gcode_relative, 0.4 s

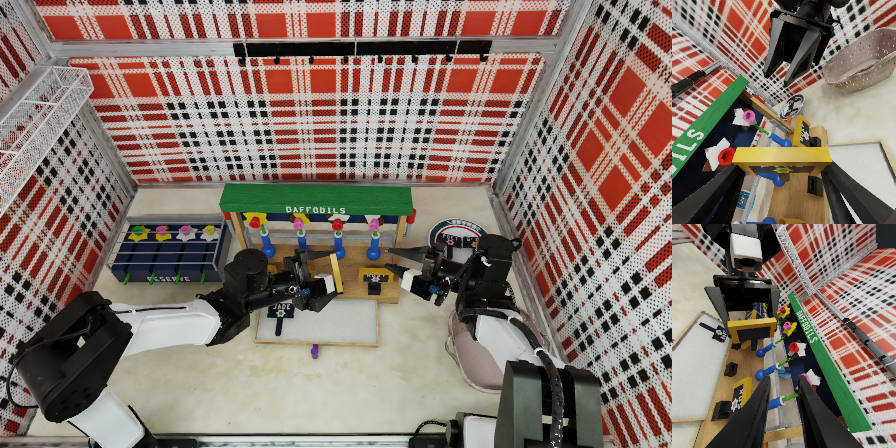R 308 -181 241, 40 91 -7, 58 -19 79, 30. L 305 -60 198, 40 -90 -17, -72 -19 -67, 77. Camera -130 -72 877, 64 1 -77, 0 -100 -1

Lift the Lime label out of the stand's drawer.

T1 G91 G1 X-17.8 Y-51.4 Z-13.4 A4.5 B21.5 C-17.6 S29.9
T2 G91 G1 X15.1 Y-10.1 Z-4.5 A-1.6 B17.1 C21.9 S36.2
